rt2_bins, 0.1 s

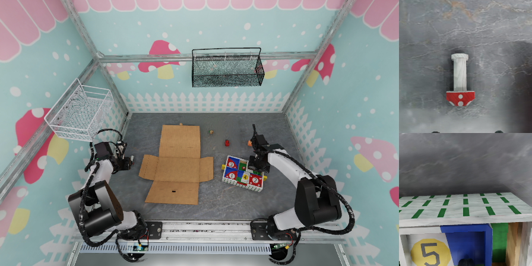R 280 -264 59, 13 -6 -99, -31 -95 2, 0. L 304 427 71, 47 -1 -88, 4 -100 3, 41. Camera -89 23 881, 59 1 -80, 1 -100 -1

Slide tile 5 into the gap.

0 127 124 128 128 128 127 255 128 128 128 128 128 128 147
